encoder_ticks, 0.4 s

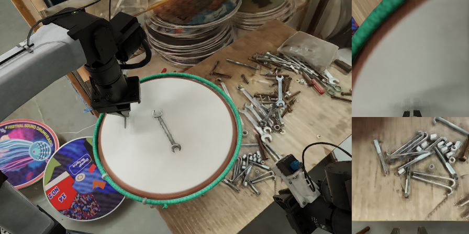R joints 24 38 20 -36 -15 -14, 168 -188 78, 41 47 -78, 70 -71 -5, 18. L joints -24 99 92 -81 -1 -39, 294 184 174, 4 1 -100, 26 -97 0, 5. Camera -8 -26 655, 53 15 -84, 15 -98 -8
2322,2484,2281,1637,1879,1883,18,1777,3170,3098,1123,2033,1605,5

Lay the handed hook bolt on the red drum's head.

2324,2489,2278,1638,1883,1883,18,1779,3184,3100,1123,2027,1615,0
